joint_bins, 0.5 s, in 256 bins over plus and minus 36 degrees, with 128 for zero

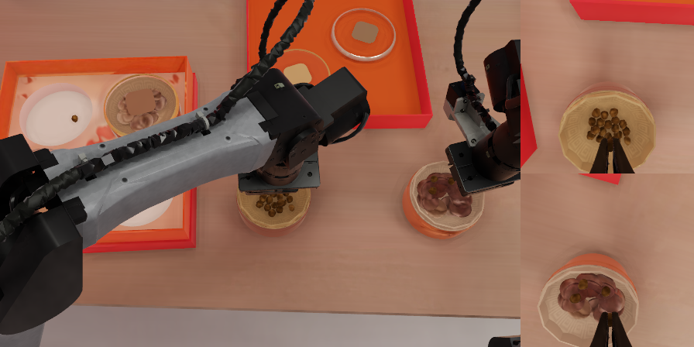R joints 4 84 56 -55 0 -10, 266 -290 77, 13 1 -99, 25 -97 2, 6. L joints -55 119 99 -64 -9 -58, 264 -20 79, 18 1 -98, 6 -100 0, 7. Camera -4 0 725, 39 0 -92, 0 -100 0

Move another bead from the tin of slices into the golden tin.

128 127 128 128 128 128 0 127 127 127 129 128 129 0
